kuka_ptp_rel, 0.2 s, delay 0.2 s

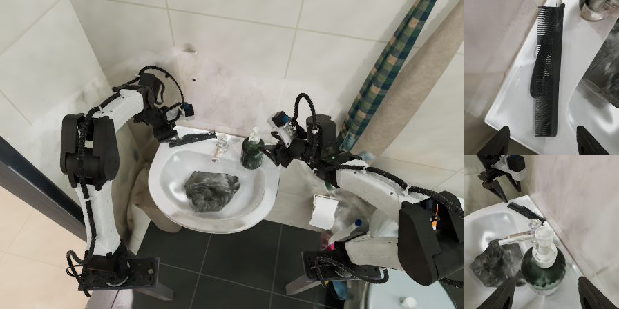R joints 19 75 37 5 -26 -15, 327 -121 163, 58 66 -48, 75 -66 0, 61. L joints -9 123 95 -50 20 64, 442 180 60, 13 -37 -92, -97 -25 -4, 64. Camera -126 10 855, 51 -3 -86, -4 -100 1

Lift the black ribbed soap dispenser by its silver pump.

R: GRIP(60.0)
L: PTP_REL {A1 0.00, A2 -0.04, A3 0.02, A4 -0.01, A5 -0.08, A6 -0.05}
L: GRIP(63.0)
